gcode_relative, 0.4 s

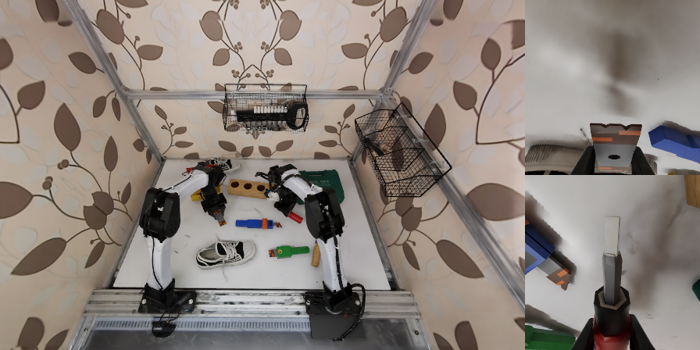R 353 -159 62, -12 -16 -98, 81 -59 0, 29. L 339 156 60, -22 -13 -97, 48 -88 1, 29. Camera -123 -57 912, 63 1 -77, 1 -100 -1

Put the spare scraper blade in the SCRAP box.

T1 G91 G1 X9.7 Y27.2 Z15.9 A6.5 B-9.4 C-4.4 S0.0
T2 G91 G1 X25.3 Y16.2 Z14.9 A0.3 B-0.4 C11.4 S0.0
